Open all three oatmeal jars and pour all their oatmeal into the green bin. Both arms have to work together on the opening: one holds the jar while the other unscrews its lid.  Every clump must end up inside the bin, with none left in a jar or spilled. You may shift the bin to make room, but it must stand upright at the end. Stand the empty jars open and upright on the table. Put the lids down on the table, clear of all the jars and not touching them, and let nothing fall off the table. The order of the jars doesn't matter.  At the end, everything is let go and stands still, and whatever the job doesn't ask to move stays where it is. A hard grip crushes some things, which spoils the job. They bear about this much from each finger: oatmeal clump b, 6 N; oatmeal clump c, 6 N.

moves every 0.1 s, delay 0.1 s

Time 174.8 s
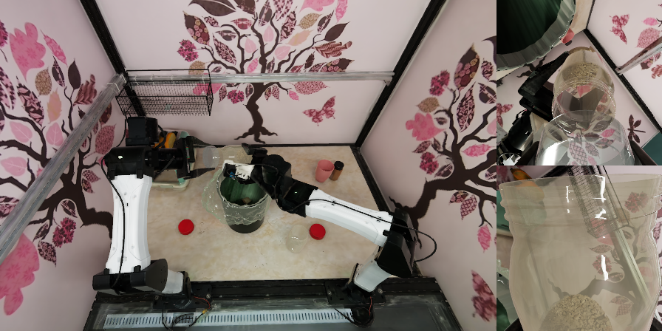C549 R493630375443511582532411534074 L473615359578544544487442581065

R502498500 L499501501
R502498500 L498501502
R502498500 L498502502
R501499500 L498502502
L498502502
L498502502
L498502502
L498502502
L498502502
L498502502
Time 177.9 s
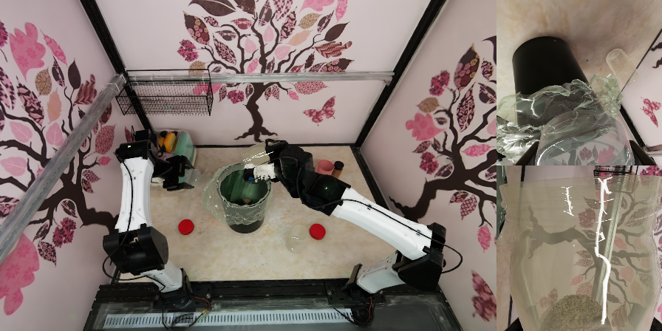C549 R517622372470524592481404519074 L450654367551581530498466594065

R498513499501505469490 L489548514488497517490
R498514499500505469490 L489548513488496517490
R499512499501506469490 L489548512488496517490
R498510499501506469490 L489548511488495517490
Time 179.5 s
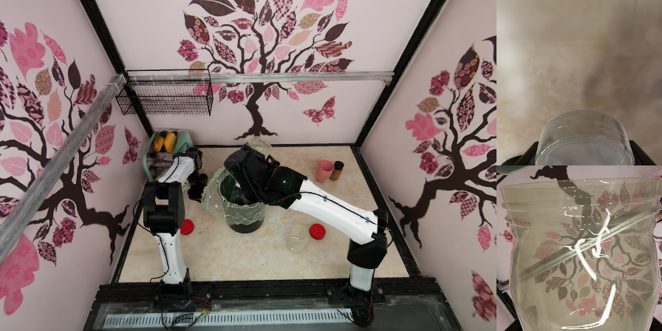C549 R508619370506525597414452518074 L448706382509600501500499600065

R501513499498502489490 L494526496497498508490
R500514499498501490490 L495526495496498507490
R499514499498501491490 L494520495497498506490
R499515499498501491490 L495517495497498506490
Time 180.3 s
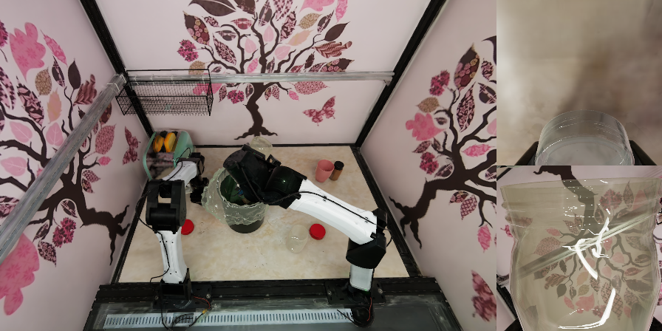C549 R509619370508525597413455519074 L448715383506600502499498600065

R498515500498501491490 L495516492496498506490
R498515499498501492490 L495513492496498506490
R498514500498501492490 L495511492496499506490
R498513500498501493490 L495509492496499506490
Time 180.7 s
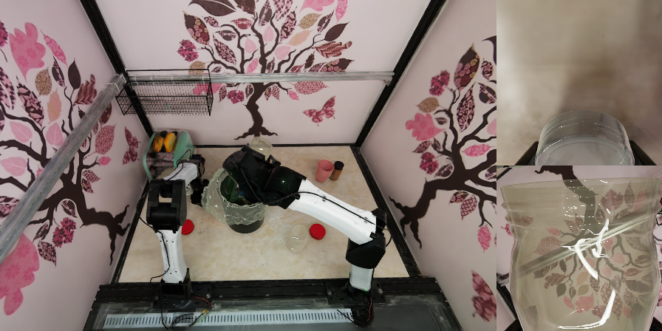C549 R509619370508525597412456519074 L448717383506600503499498600065

R499512500498501493490 L495509491495499505490
R499512500498500494490 L496508490495499505490
R499510500498500495490 L496508490495499505490
R499510500499500495490 L496507490495499505490
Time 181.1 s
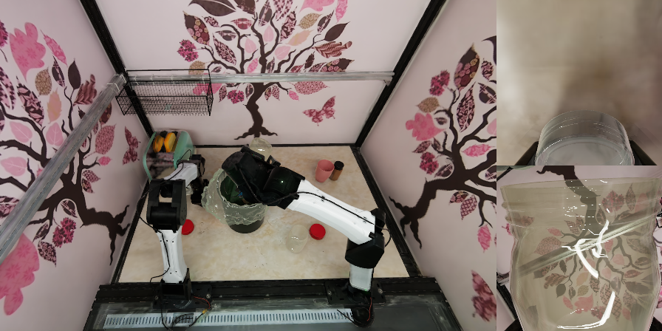C549 R509620370509525596411458519074 L447717383506600503499497600065

R499510500499500495490 L496507490495499505490
R499510500498500495490 L496507490495499505490
R499510500499500495490 L496507490495499505490
R499510500499500495490 L496507490495499505490
R499510500499500495490 L496507491496499505490
R499510500498500495490 L496506491496498504490
R499510500499500495490 L496505491496498503490
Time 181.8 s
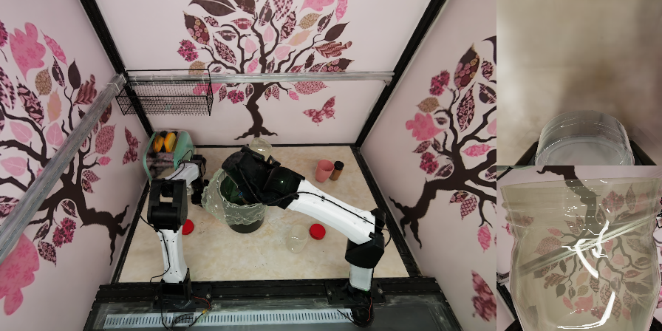C549 R509620370509525596411458519074 L447718383503600502499498600065

R499510500499500495490 L496505491496499502490
R499510500499500495490 L496505491496499502490
R499510500499500495490 L496505491496499502490
R499510500499500495490 L496505491496499502490
R499510500499500495490 L496505491496500502490
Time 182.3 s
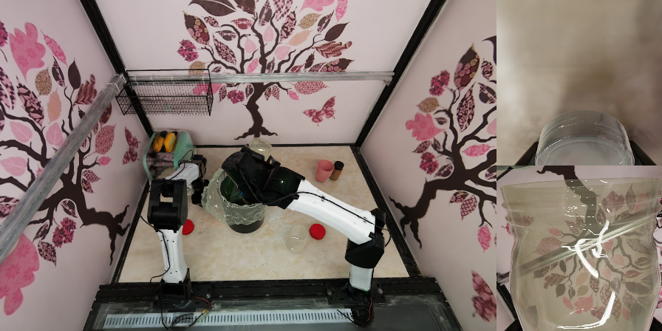C549 R509620370509525596411458519074 L447718383503600502498498600065

R499509500499500496490 L496505491496500502490
R499507500499500497490 L496505491496500502490
R499505500 L496505491496500502490
R499503500 L496505491496500502490
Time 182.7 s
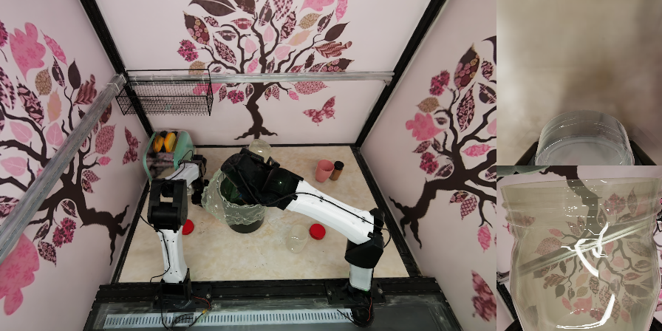C549 R508622370510525596410460519074 L447718383503600502498498600065

R499503500 L496505491496500502490
R500503501 L497505491496500502490
R500503501 L496505491496500502490
R500503501 L497505492496500502490
R500503501 L497505492496500501490
R500503501 L497505492496500501490
R500502501 L497505492496500501490
R500502501 L497505492496499501490
L497505491496499501490
L498505492496500501490
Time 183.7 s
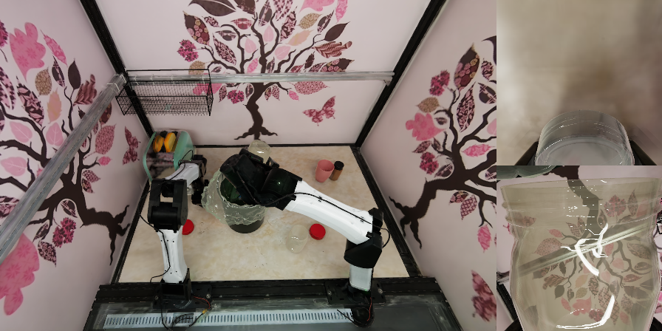C549 R508623370510526596410461520074 L447718383502600502498498600065

L498505491496500501490
L498505492496500501490
R501499500501504514490 L498505492496500501526
R500499500503508529490 L498505492496500501526
R500499500505513549490 L498505492496500501523
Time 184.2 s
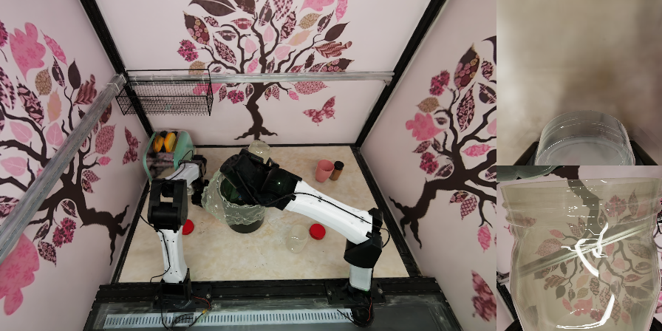C549 R508623370510526596412458521074 L447718383502600502498498600078

R500497500507517564490 L500503495
R501496500508519571490 L500493496
R501496500508520573490 L501484497
R506500511505515559490 L501469498
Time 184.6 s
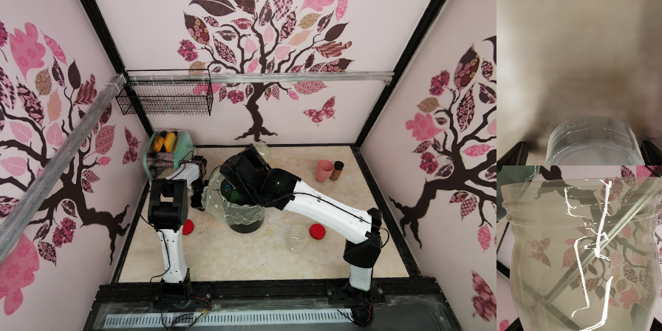C549 R508624369511526596449419528074 L447718381500600499498501600090

R512504521502511545490 L502455501
R515508528500506535490 L502444507504500499500
R518502531499503532490 L502437510506500499500
R514491523501500530490 L502440509507500499500
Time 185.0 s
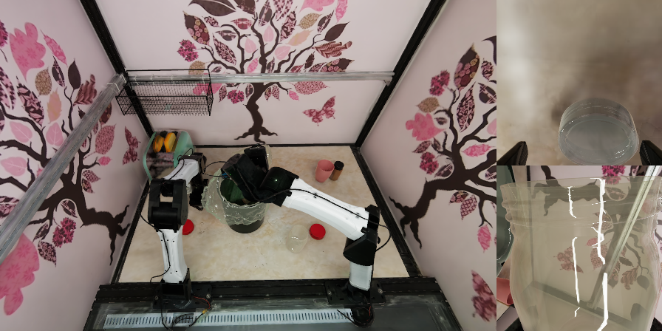C549 R511632376514530594483407532074 L446712379500600492498508600090

R511486522503498531490 L502437508508500498500
R511489525503497532490 L502435507508500498500
R513494530504497533490 L502438508509500498500
R513495535504498535490 L502442507509500498500
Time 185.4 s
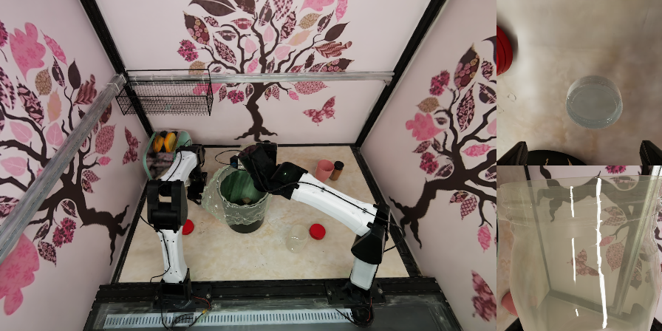C549 R518636385511534593502406534074 L447700380499600491498509600090

R511494534505497536490 L502456505508500498500
R507491533507497537490 L502466505508500498500
R506491531508496538490 L501473506508500498500
R506490531509496538490 L502476508509500498500
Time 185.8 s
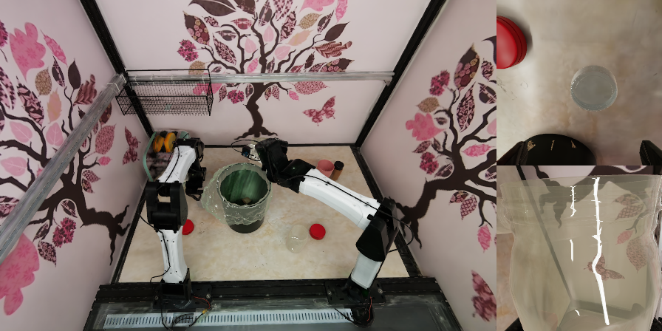C549 R526644396507538592523409535074 L447693379499600490498510599090

R506491530510496538490 L502476511510500498500
R505490530510496538490 L502476512511500498500
R503491528511495538490 L502476513511500498500
R502492527511495538490 L502476513511500498500
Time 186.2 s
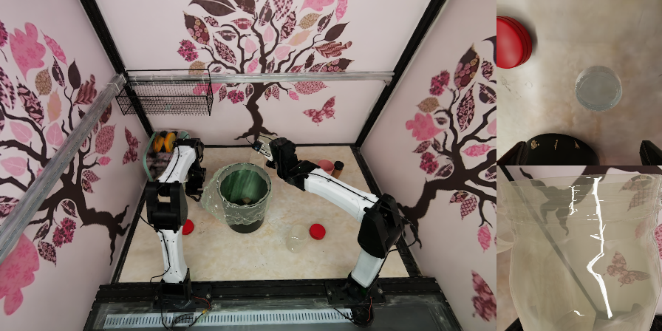C549 R532653406500538593546418534074 L447693378499599489498511599090

R501498524511494537490 L502476513511500498500
R499502523510494537490 L502476513511500498500
R496508520509493536490 L502477513511500498500
R494513519509493535490 L502477513511500498500
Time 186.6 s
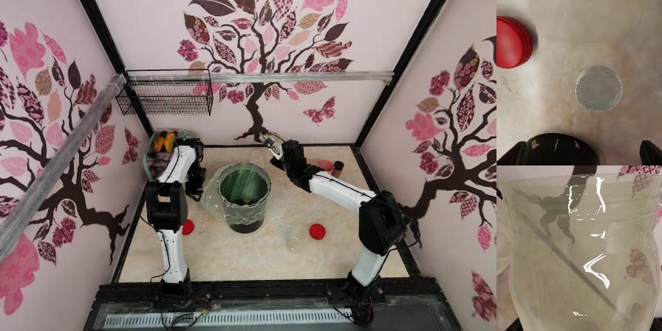C549 R537661413492534594566432531074 L447692378499599489498511599090

R492517516508492534490 L502479511510500498500
R491517514508492533490 L501481510510500498500
R491514513509492534490 L502481510510500498500
R492512512510493535490 L502483510509500498500
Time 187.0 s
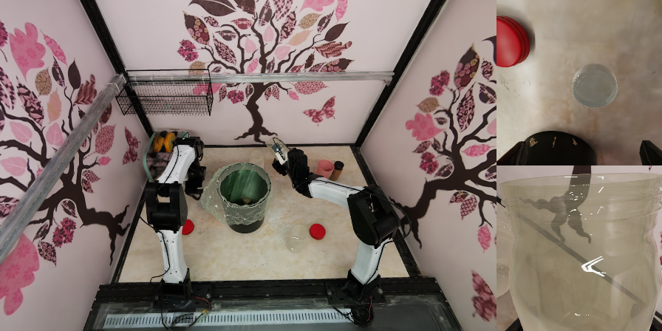C549 R539676417483531593580450532074 L447691379500600492498508600090

R492512511510493535490 L501488509507500498500
R493512509510493535490 L501490509506500499500
R493511507510493534490 L502491509506500499500
R494510506510493532490 L501491509506500499500
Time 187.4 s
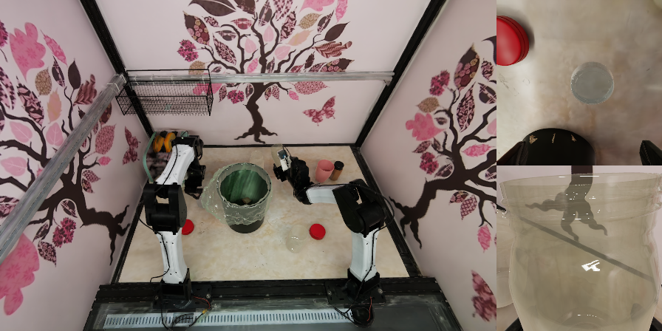C549 R540691420475526593590472532074 L447689379500600493498507600090

R494509504510493529490 L501492508506500499500
R494507502510494525490 L501491508506500499500
R494496500510494519490 L501492508506500499500
R493493499510495515490 L501492508506500499500
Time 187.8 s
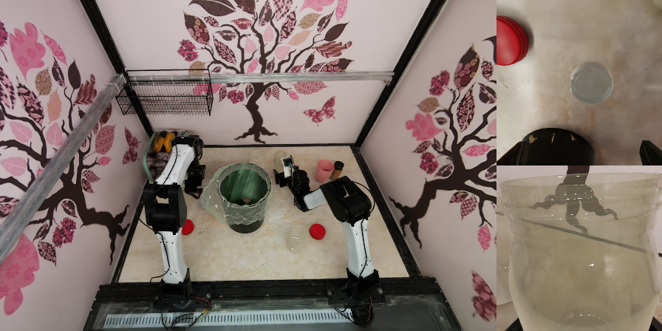C549 R541704421470520593594490533074 L447689379500600494498506600090

R494491500510495512490 L501492508506500499500
R495494500509495510490 L501492508506500499500
R495498500507495508490 L501492508506500499500
R495492500507496507490 L501492507505500499500
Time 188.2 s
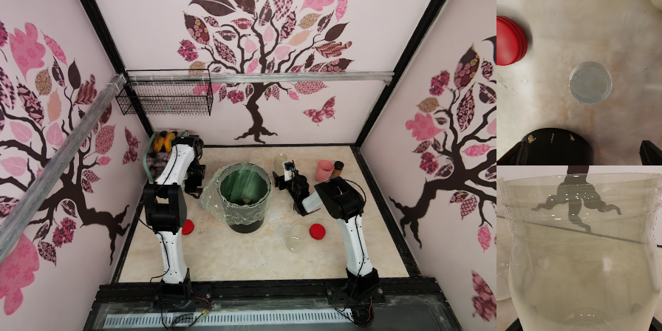C549 R540708421467515593594496533074 L447689380500600495498505600090

R495493500506496506490 L501493505504500499500
R495495500505496505490 L501496504
R495498500505496505490 L501498503
R495501500504496504490 L501498503
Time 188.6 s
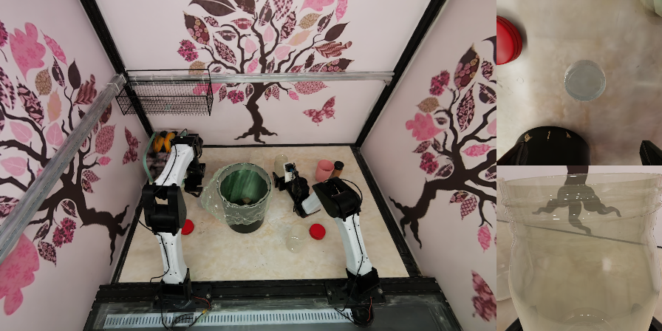C549 R540708420467511594594497533074 L447687381500600498498502600090

R495503500503496504490 L501498502
R495506500501496503490 L501498502
R495506500500496503490 L501498502
R495506500499496502490 L501498502
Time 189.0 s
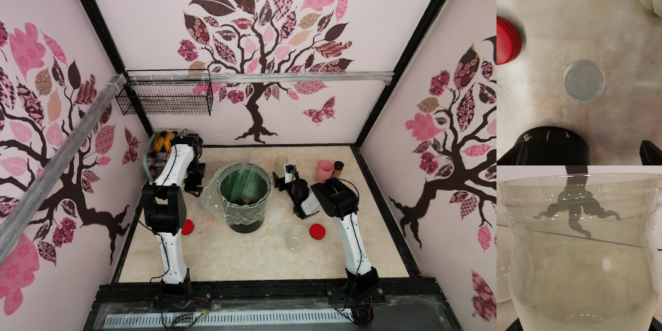C549 R540708421467507594594498533074 L447687381500600498498502600090

R495505499499496502490 L501498502
R495505499499496502490 L501498502
R496505499499496502490 L501498502
R495505499499496502490 L501498502
R495505499499496501490 L501498501
R495505499499496501490
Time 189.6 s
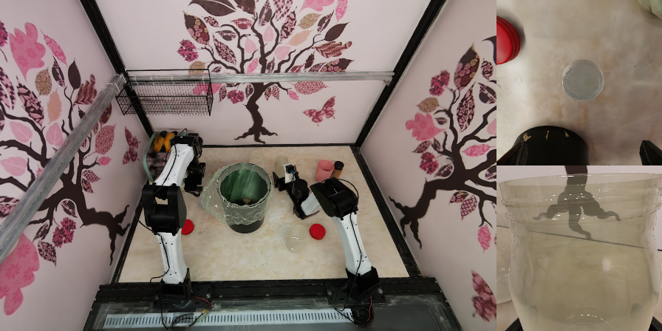C549 R540708421467506594594498533074 L447687381500600498498502600090

R495505499499496501490
R495505499499496501490
R496505499499496501490
R496505499499496501490
R496505499498497501490
R496505499498497501490
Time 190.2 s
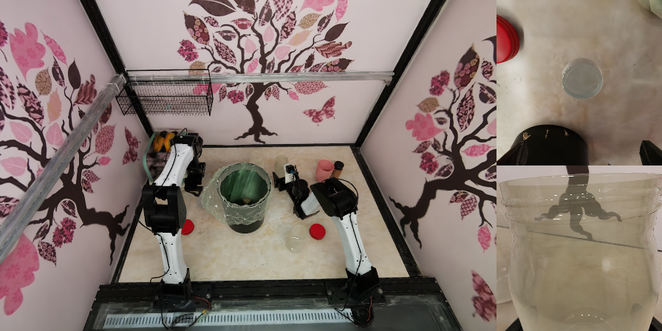C549 R540708421466506594594498534074 L447687381500600499498501600090

R496505499498497501490
R496505499498497501518
R496505499498498501518
R497505499498498500517
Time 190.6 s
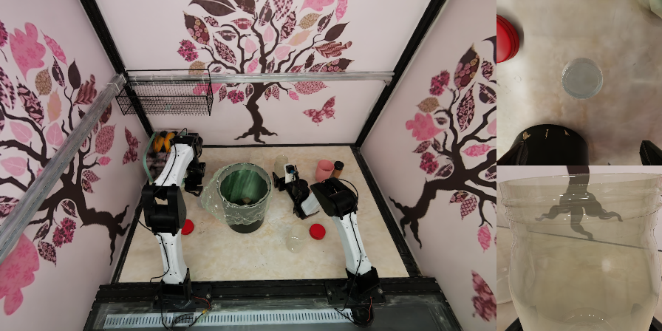C549 R540709421465506594594499535082 L447687381501600499498501600090

R497499500
R497494500
R497494500
R497494500
R497494500
R500487493500498501500
R503481485498498500500
R508471474495498499500
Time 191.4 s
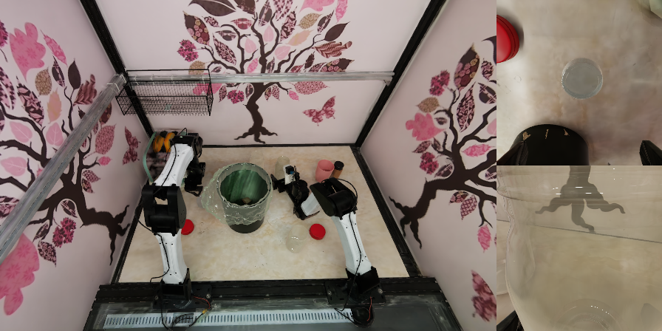C549 R540712419465510593593500536090 L447687381501600499498501600090

R511459469494499498500
R512452469496499498500
R513454469496498499500
R513461470493498498500
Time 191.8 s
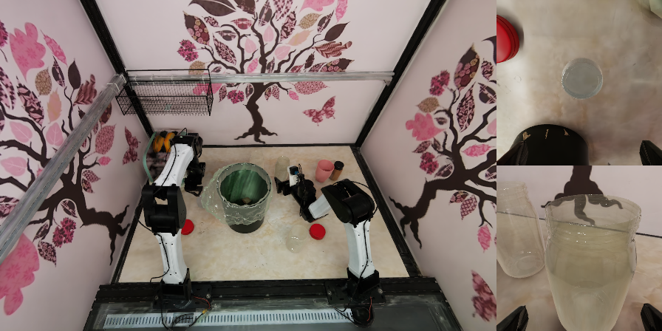C549 R543703409464518591593500537090 L447687381501600499498501600090

R513466471490499496500
R510466478491501496500
R507469483492502496500
R505485489493501496500
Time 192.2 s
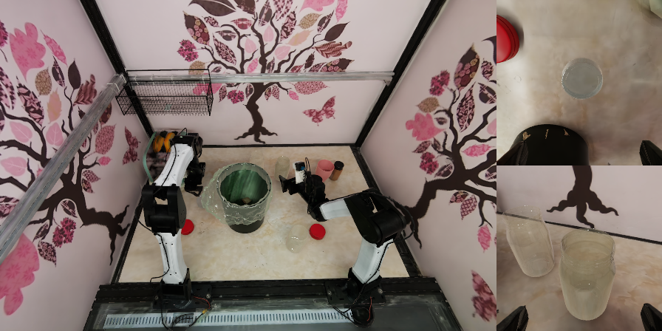C549 R547690402463525590593501538090 L447687381501600499498501600090

R504498493494501497500
R503499498497502498500
R502492500
R502486502503502500500
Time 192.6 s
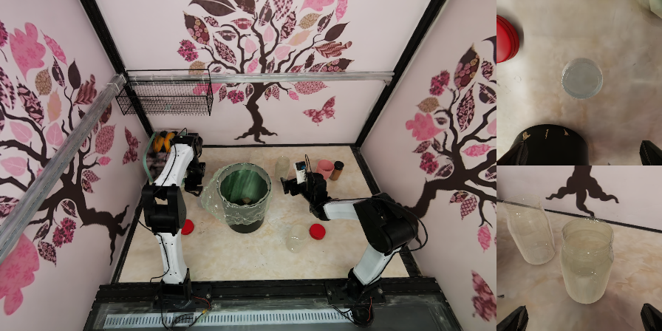C549 R548691399464534587593501538090 L447687381501600499498501600090

R501483503504501501500
R501482503505501501500
R501481504505501501500
R500480504506501501500
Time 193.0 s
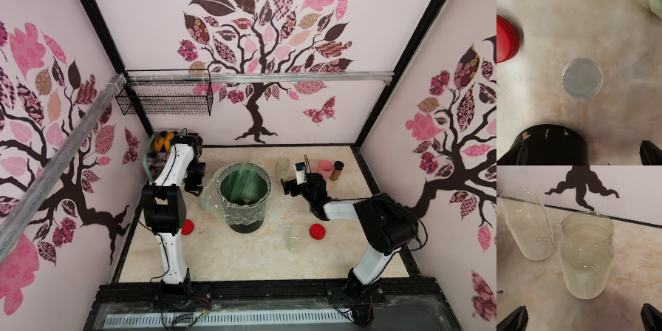C549 R548693399465536586593501538090 L447687381501600499498501600090

R500480504506501501500
R500480504506501502500
R500480504506501502500
R500480504506501502500
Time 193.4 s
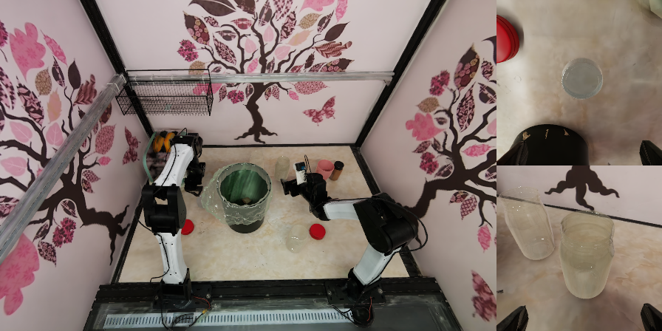C549 R548693399465536586593501538090 L447687381501600499498501600090

R500500500500500500500
hold
hold
hold
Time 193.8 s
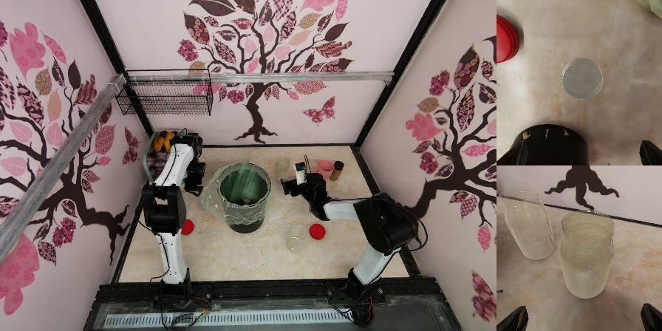C549 R548693399465536586593501538090 L447687381501600499498501600090

hold
hold
hold
hold
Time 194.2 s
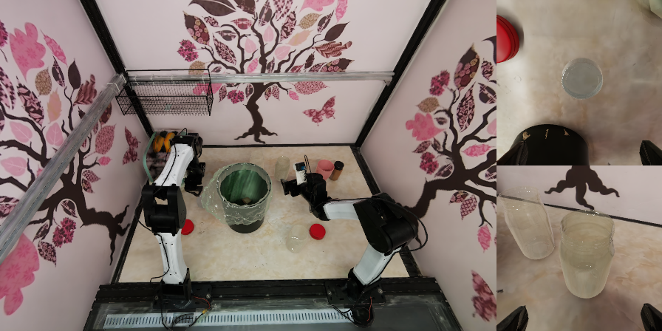C549 R548693399465536586593501538090 L447687381501600499498501600090

done
